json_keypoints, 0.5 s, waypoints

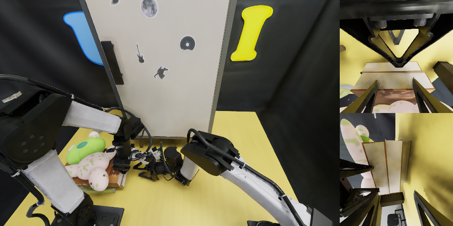R 225 216 62, -13 98 -14, 2 -14 -99, 69. L 225 264 118, -3 19 -98, -99 -10 2, 66. Camera -82 -2 702, 74 12 -66, 10 -99 -6
{"right": {"points": [240.7, 98.1, 79.2, 224.0, 222.2, 106.1, 225.5, 209.4, 17.7]}, "left": {"points": [228.8, 241.4, 235.4, 181.9, 260.1, 118.4, 267.4, 268.6, 117.0]}}

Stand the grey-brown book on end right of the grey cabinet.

{"right": {"points": [239.7, 151.1, 73.7, 225.4, 275.7, 99.1, 226.0, 262.2, 11.7]}, "left": {"points": [225.7, 286.2, 234.1, 174.8, 306.1, 117.2, 269.6, 313.1, 115.7]}}
